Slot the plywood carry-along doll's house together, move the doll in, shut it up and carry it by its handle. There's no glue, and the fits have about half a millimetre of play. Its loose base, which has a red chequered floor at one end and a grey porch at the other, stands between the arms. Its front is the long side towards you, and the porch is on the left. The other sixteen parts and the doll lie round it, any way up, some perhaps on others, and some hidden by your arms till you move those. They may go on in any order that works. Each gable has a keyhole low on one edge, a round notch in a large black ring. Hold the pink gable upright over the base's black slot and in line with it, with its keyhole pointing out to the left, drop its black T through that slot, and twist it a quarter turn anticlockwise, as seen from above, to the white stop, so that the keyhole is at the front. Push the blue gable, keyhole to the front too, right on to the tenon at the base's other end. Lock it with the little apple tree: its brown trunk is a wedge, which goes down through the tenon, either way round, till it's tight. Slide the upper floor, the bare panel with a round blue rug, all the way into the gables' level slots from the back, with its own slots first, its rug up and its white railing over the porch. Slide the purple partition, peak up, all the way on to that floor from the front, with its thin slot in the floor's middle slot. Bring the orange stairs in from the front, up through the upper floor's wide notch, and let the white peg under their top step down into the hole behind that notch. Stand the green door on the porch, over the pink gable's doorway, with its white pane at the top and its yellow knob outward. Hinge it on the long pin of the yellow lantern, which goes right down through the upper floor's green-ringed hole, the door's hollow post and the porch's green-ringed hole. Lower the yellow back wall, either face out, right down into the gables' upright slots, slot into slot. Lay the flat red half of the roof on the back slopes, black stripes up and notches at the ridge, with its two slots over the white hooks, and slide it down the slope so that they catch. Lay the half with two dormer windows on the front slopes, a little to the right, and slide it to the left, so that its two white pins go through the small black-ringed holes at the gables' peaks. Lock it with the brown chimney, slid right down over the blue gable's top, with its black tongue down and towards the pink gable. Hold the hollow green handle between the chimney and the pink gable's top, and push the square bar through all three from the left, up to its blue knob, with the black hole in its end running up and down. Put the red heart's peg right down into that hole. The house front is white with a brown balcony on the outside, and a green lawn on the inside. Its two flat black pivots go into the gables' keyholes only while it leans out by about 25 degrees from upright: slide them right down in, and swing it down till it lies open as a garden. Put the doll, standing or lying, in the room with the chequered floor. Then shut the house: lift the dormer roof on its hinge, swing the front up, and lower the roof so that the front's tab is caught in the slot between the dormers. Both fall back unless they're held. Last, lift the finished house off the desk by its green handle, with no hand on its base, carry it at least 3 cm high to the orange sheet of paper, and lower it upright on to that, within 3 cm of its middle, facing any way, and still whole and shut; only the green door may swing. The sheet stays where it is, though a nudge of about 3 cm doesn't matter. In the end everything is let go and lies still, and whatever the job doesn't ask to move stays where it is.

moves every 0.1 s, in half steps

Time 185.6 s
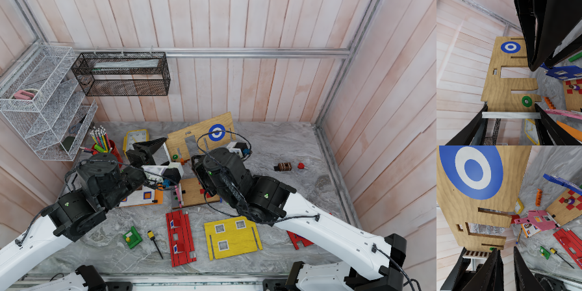C550 R485631348449542575535590474014 L468622356560519578519591464068

R518574503503522486482 L512512531461520500490
R515546505504518493500 L511514516469516500490
R513548505504518491500 L509518514470516498490
R509556506504518489500 L507518518468514498490
R509578506503520484500 L499514535464512495490
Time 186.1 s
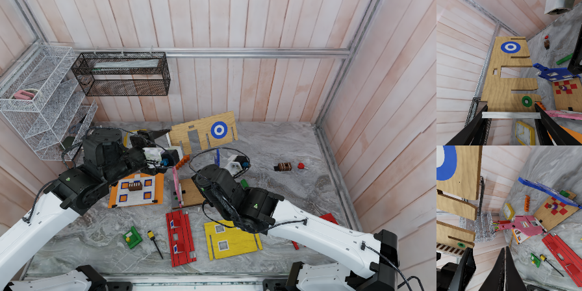C550 R487644348459546579540587471003 L469623364565532569517583446068

R507564505503516486500 L502512523472510497490
R504568509503518486500 L500520518470512496490
R500572510503520484500 L500526518469512494490
R500590510502522480500 L495524534467512493490
R502572509502518482500 L497522524473510495490
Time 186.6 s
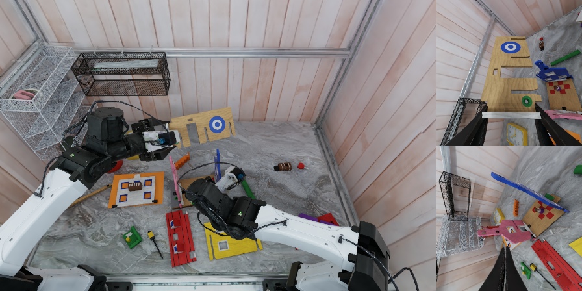C550 R487659349470550581546582466002 L467626373567541562518572433068

R504572509502518480500 L500530520471512494490
R504570511504520480500 L498532520471512492490
R502590513503522474500 L494534531467512489490
R505578507501518476500 L495532524473508493490
R502576511503520474500 L496540522471510492490
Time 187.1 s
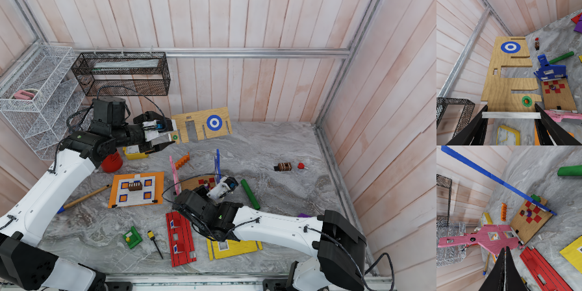C550 R486672350482554582553576461002 L465632381570546554519561423068

R497572514503520474500 L495544524469512490490
R488584518504522470500 L489550536468512488490
R491558515505518476500 L491544525473510491490
R487548516506516479500 L494552519473510491490
R484546519506516479500 L497554518474512489490
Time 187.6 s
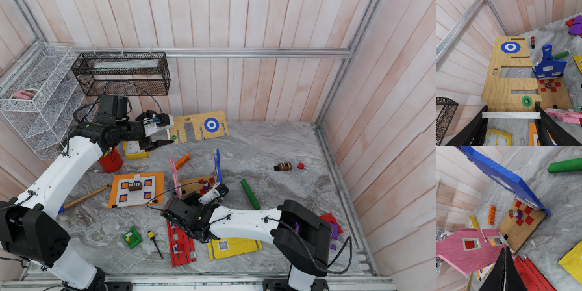C550 R483686353496557582558568456002 L462641389573551545519548414068

R475562526505516474500 L492560529474512487490
R484558517503512474500 L491554525478510489490
R495556515504510478500 L492560519477510491490
R501548516506508481500 L495560515482512490490
R495552524505508483500 L494566519480512490490
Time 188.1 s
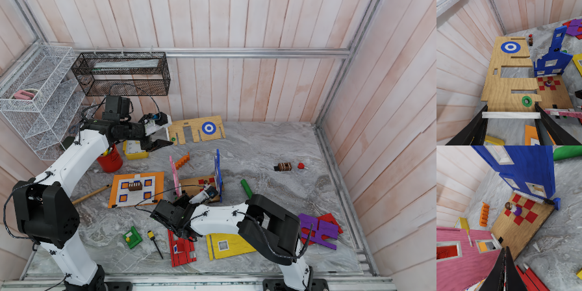C550 R477698357505557582562563452002 L459655396577553536520534408068

R496544520505508485500 L495558513484510491490
R501536516505506487500 L496562511484510491490
R509528518506506489500 L496562507484512489490
R510530520506506489500 L494576509482514486490
R511528518507504487500 L495568505484512489490
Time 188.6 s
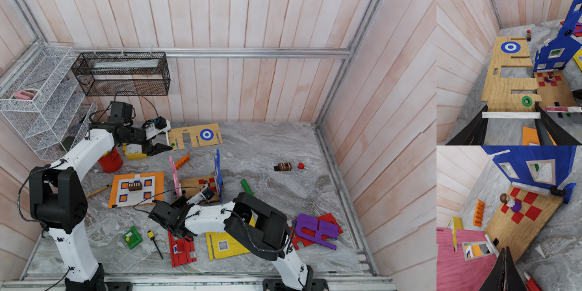C550 R475704359507557582562562452002 L456669401579554529520523405068

R513528515505504487500 L494570501484510489490
R514524513505502487500 L495566495485510485490
R516526513505502487500 L495578493483510484490
R518528512503502484500 L494576487480510486490
R521532506501504484500 L494578476480508488490
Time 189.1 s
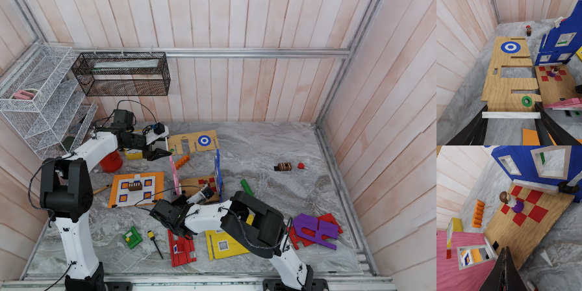C550 R475706362507556583561563452002 L454681404582553524519515403068

R522534500502504482500 L498566469482508486490
R523532498502504482500 L500558467482508486490
R523530498501504484500 L500554471484508487490
R523526498501504484500 L499550473484508489490
R523524498501504484500 L500542467484506491490
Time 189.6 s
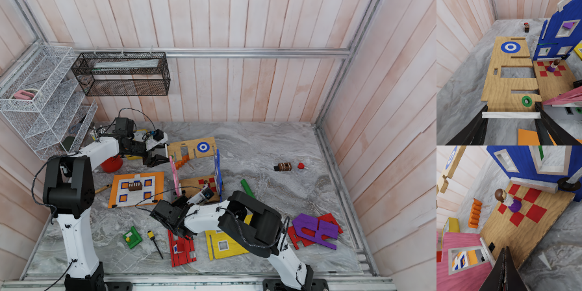C550 R475708362507556582562562452002 L452689402583551522519510402068

R523524498501504484500 L503534464485506491490
R523524498501504484500 L506528460485506491490
R523522498501504484500 L506524460485506491490
R523522498503504484500 L506518460487506491490
R521518498503502486500 L505516462487506491490
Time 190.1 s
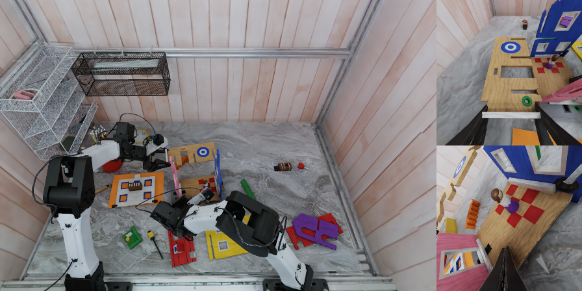C550 R476709362509556583563561452002 L452694400583552520519506402068

R517512497500502490500 L505510464489506492490
R511512494498500491500 L506502471491506492490
R509512496497500493500 L505500473491506492490
R505510495 L505498474491506492490
R503510495 L505498474491506492490
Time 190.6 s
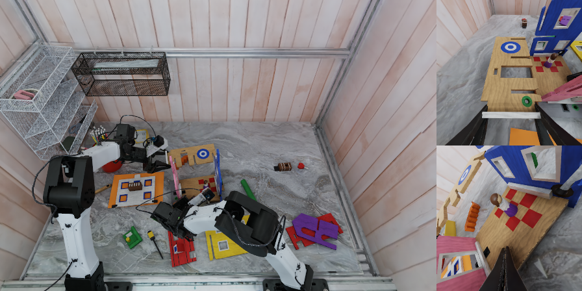C550 R477709362512553584564561452002 L452695398583552519519504402068

R503510495 L505498474491506492490
R503510495 L505500476491504492490
R503510495 L502500480493502495490
R503510495 L500498488
R503510495 L501494496
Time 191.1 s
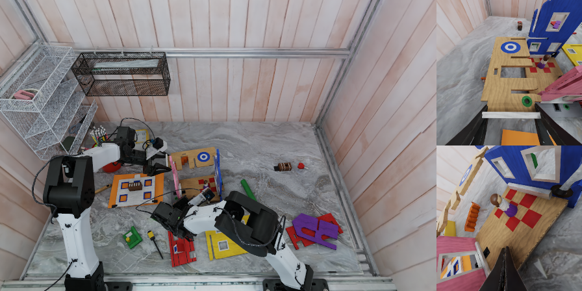C550 R477709362512553584564561452002 L453696395585550515517500402068

R503510495 L500492500
R503508496 L500492502
R503508496 L500494502
R503508496 L500494502
R501508496 L500494502
R501508496
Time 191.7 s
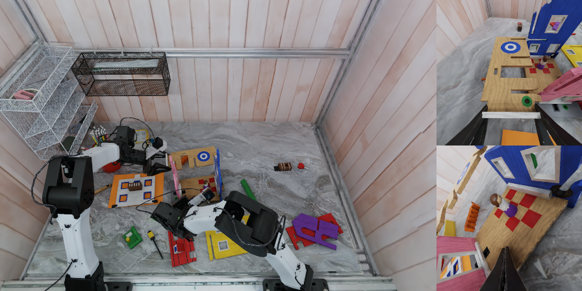C550 R477709362512553584564560452002 L453695395586549515517500401068

R501508496
R503508496
R503506496
R503506496
R503506496
R502506498
R502506498498498500505
R502506498498498500505
R502506498
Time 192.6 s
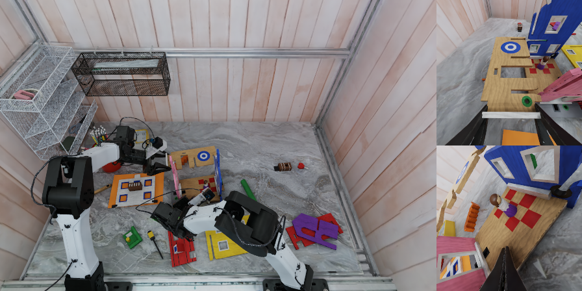C550 R477709362512553584564560452002 L453695395586549515517501401068

R501506496
R501506496
R501506496 L500500498
R502506498 L501500494
R502506498 L502500490
R503506496 L504496489
R501506496 L506494491
R503506496 L506494491
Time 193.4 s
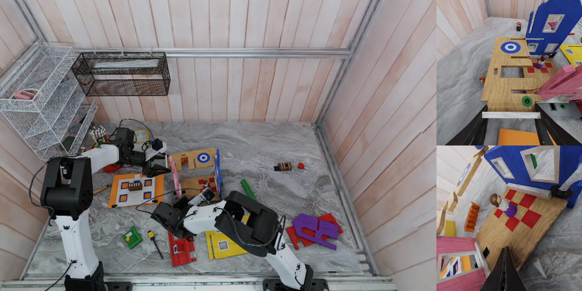C550 R477709362512553584564560452002 L453695393586549515517500402068

R503506496 L508494489
R502506498 L508496489
R503506496 L508496489
R501506496 L508498489
R503506496 L509498487
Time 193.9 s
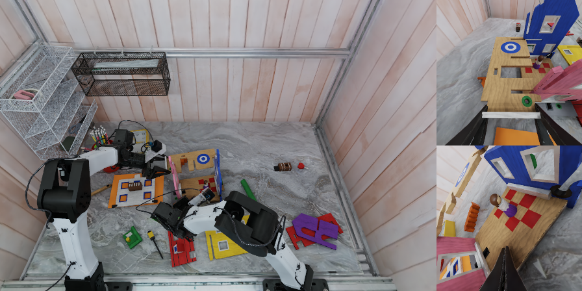C550 R477709362512553584564560452002 L453695391586549516518500402068

R503506496 L509500487
R502506498 L510500492
R501506496 L509500496
R501506496 L509498498
R503506496 L506498499
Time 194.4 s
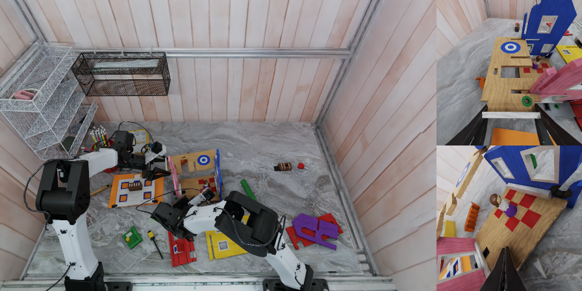C550 R477709362512553584564560452002 L453695390586549516518500402068

R502506498 L506498499
R502506498 L506498499
R501506496 L506498499
R501506496
R503506496
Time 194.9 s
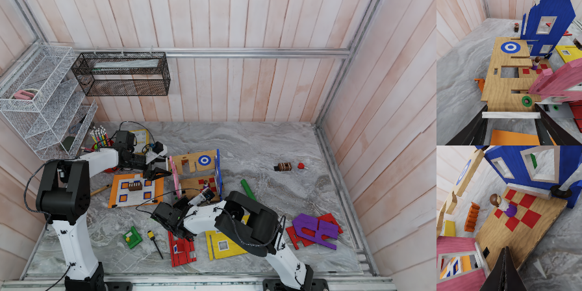C550 R477709362512553584564560452002 L454695389586549516518500402068

R502506498
R503506496
R501506496
R503506496
R503506496
R502506498 L502500490
R501506496 L504500480
R501506496 L506500471
R501506496 L505500473
R502506498 L505502476
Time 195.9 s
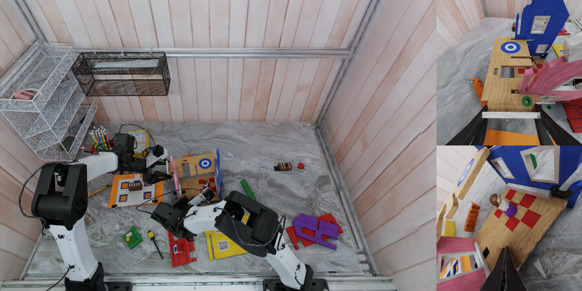C550 R477709362512553584564560452002 L455694386585550516518500402068

R502506498 L503502486
R503506496 L503502484
R501506496 L503502484
R501506496 L504502478
R503506496 L504502478
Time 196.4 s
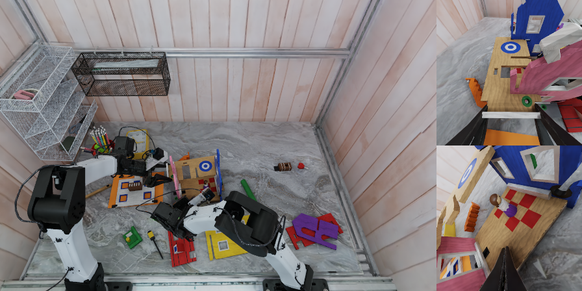C550 R477709362512553584564560452002 L455695382585550516518501402068

R502506498 L503502484
R502506498 L502502492
R501506496 L501502496
R503506496
R503506496
